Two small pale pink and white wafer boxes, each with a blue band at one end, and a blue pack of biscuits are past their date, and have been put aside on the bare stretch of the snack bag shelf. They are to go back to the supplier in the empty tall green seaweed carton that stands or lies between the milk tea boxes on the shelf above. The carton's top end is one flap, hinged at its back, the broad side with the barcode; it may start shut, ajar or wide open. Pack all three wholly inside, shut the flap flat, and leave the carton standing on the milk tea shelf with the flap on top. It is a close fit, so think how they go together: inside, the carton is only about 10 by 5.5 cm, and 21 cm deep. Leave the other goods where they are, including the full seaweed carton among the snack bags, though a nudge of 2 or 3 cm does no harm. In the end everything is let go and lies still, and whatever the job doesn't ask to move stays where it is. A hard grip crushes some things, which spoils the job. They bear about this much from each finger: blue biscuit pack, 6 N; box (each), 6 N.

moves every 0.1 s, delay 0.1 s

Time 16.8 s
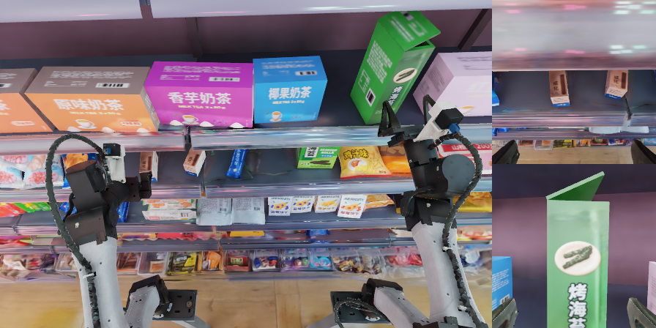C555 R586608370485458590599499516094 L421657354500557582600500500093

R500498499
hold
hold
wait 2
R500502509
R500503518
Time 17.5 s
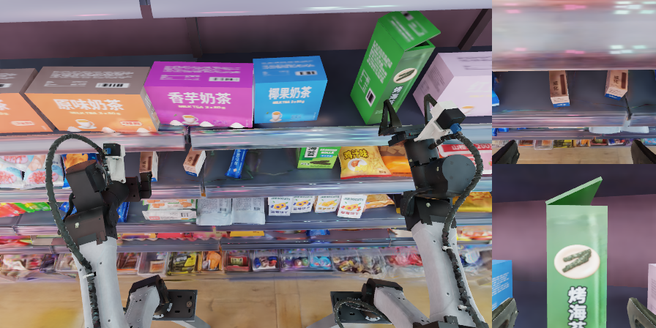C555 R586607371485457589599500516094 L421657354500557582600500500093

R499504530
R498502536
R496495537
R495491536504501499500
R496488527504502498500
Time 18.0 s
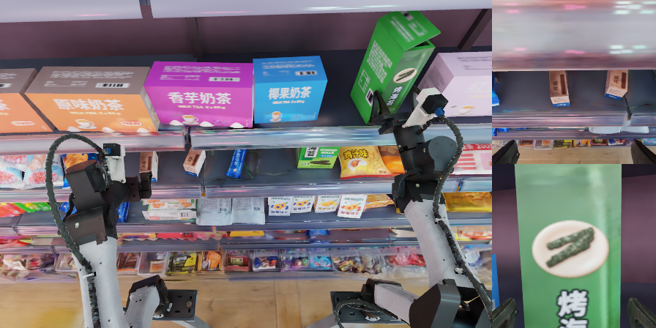C555 R584612388485461591598503518094 L421657354500557582600500500093

R498488519504502498500
R500489508504502498500
R500490502504502498500
R500492499503502497500
R500494499502501497500
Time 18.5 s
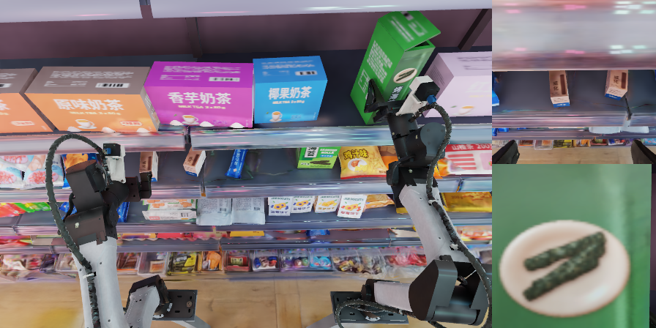C555 R584610392485459590598502517094 L421657354500557582600500500093

R501495500502501497500
R500495500502501498500
R500496500
R501498500
hold
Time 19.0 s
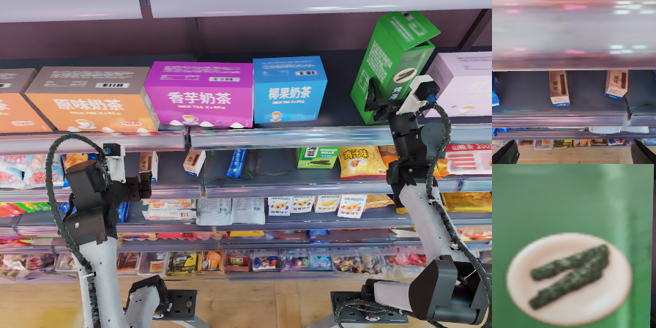C555 R584609391485457589599500516094 L421657354500557582600500500093

hold
hold
R500500500500500500475
R500500500500500500475
R500500500500500500486
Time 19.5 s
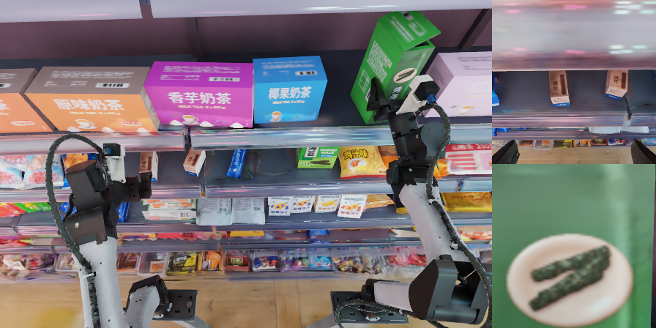C555 R584609391485457589599500516071 L421657354500557582600500500093

hold
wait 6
R500493500
R500486500
R500478500
R500473498
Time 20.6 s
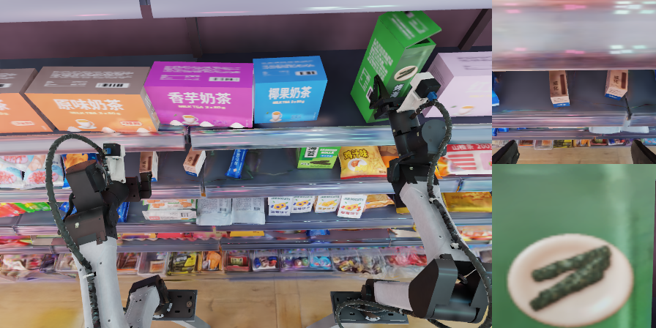C555 R584605392485457589599500516070 L421657354500557582600500500093

R500479498
R500487500
R500498502497500500500
R501502503497500500500
R500503502
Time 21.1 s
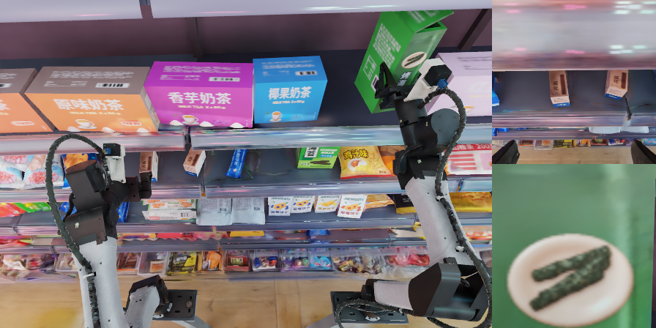C555 R584599392485457589599500516070 L421657354500557582600500500093

hold
hold
R500498498
R500497498
R500497498
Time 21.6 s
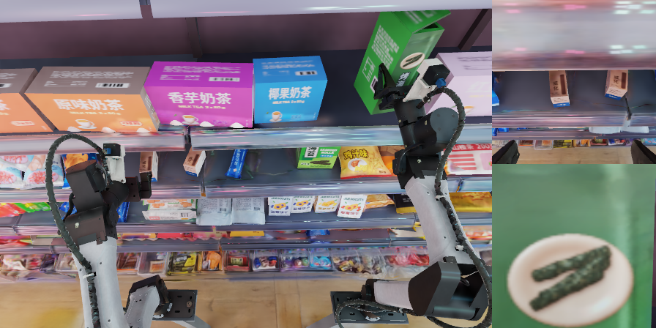C555 R584600392485458590599500516070 L421657354500557582600500500093

R499497498
R499498498
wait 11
R498500483499499499500
R496500467498497498500
R493500446497495496500
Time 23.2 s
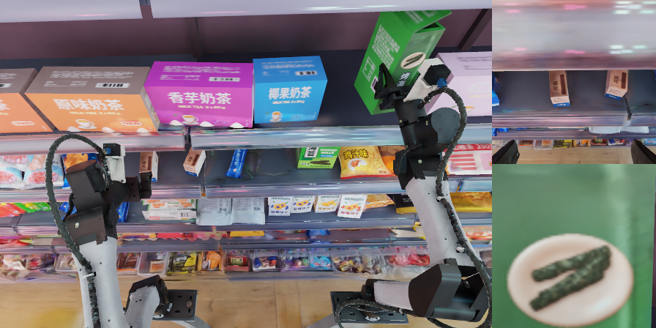C555 R582598385483458589598499518070 L421657354500557582600500500093

R491502435496493494500
R492507432494492493500
R492515435491491492500
R492522440488489491500
R492527445485488491500
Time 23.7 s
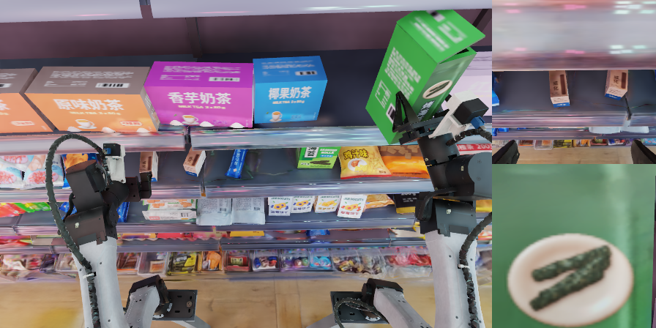C555 R580592354474457586597488523070 L421657354500557582600500500093

R488536455482484489500
R483543463479480489500
R476557479476475487500
R471567489474471486500
R467574496474469484500 L515503493502506500500
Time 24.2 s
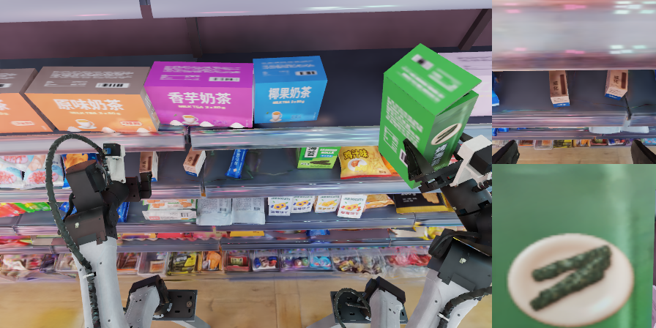C555 R575602335454477585587471539070 L421657354500557582600500500093

R467576497476469481500 L530505487504512499500
R469576498478471480500 L550507478508520498500
R470578498478471480500 L563504474511526498500
R470585496477473479500 L569504472512529498500
R468589492476472476500 L570503473513530497500
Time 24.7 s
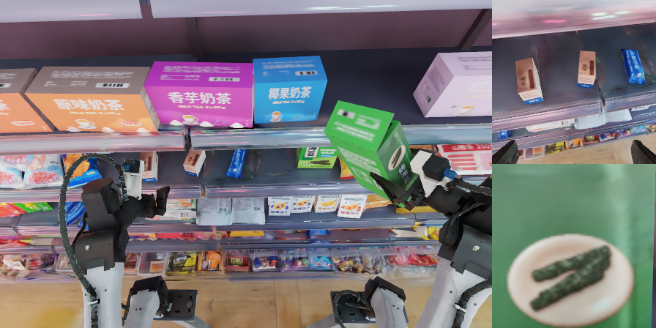C555 R564623335426510566559462571070 L440662343522551583597500475093

R467588488477473474500 L569503474513529497500
R471583485479475473500 L567503474513526496500
R473576484481475473500 L564500475514524495500
R475574486482476474500 L560498478515521494500
R477575489480477474500 L558496482515518493500
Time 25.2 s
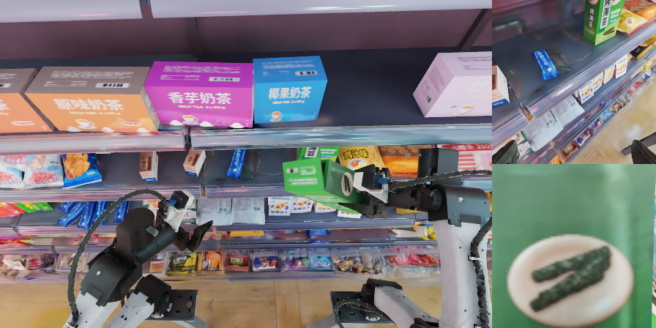C555 R550651331418548531515467593070 L472670327563542566571503430093

R478575490479478474500 L559494483516518492500
R480570491480480475500 L557490485515516491500
R483563490482481477500 L555489487514515490500
R489549490485486482500 L543485493512511491500
R494539491487490486500 L532482495511508491500
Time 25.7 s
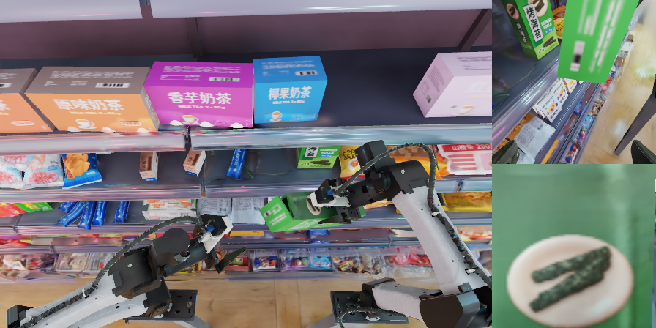C555 R541674329432573498480485597070 L495676316581534548547510413093

R499525490490495491500 L518479499509504491500
R501517490491497495500 L510480502507502492500
R501512490492499497500 L505485503505500494500
R500511490491499498500 L503488502504500496500
R500511490491499498500 L502491501503500497500
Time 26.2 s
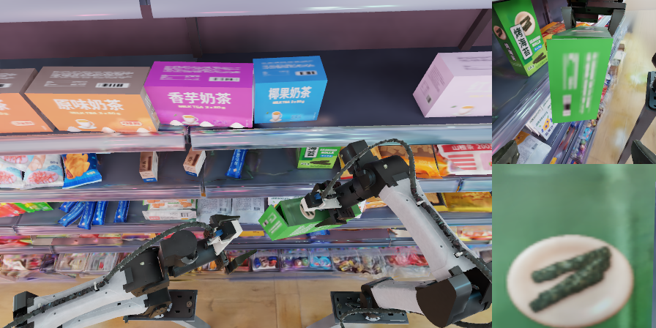C555 R541678330437578495476487596070 L499672316584527546545512411093

R500510489491499498500 L502493502502500497500
R500509490492499499500 L501494502502500498500
R500506492493500499500 L501496501
R500503494495500500500
R499500496
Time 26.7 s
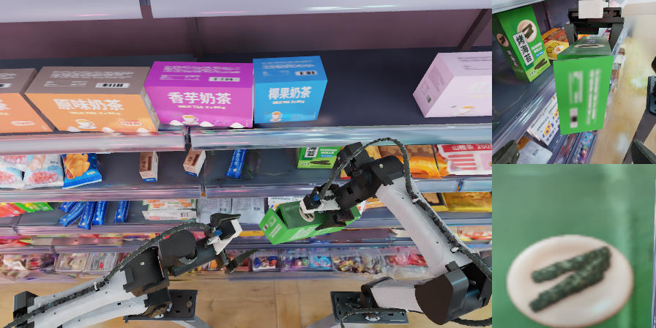C555 R541680328439579490475493597070 L499671316585524547545513412093

R499499498
R498499499
R498499499
R498498500
hold
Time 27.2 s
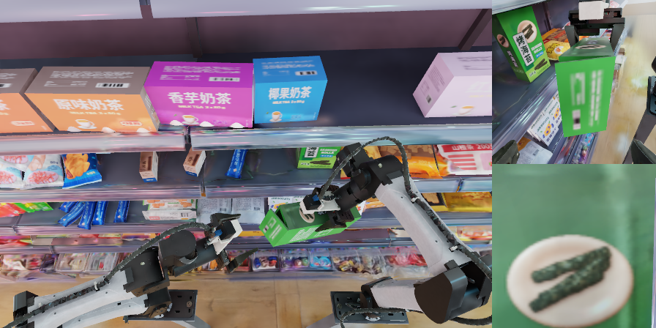C555 R541680327439578488475494597070 L499671316585524547545513412093

hold
hold
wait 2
L514503504499500499500
L529507508
L541509510498500497500
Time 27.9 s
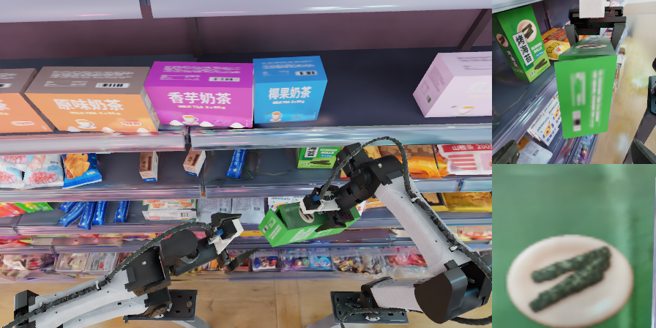C555 R541680327438578488475494597070 L502673317584526547545513412093

L546504511499500495500
L539493506501500491500
L532483504502499490500
L522474498503499488500
L516474495502499490500
